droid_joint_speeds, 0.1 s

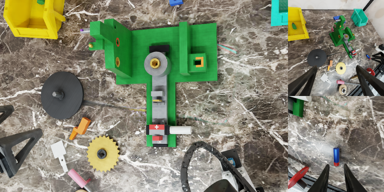R joints 40 64 33 -43 -1 23, 158 -165 43, 19 20 -96, 32 -94 -13, 35. L joints -7 64 57 -45 25 5, 284 205 206, 52 -48 -71, -42 -87 28, 94. Camera 299 -189 692, 7 32 -95, 3 -95 -32

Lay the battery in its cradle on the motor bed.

[0.03, 0.09, -0.06, 0.15, 0.01, 0.02, 0.62, 0.00, 0.00, 0.00, 0.00, 0.00, 0.00, 0.00]
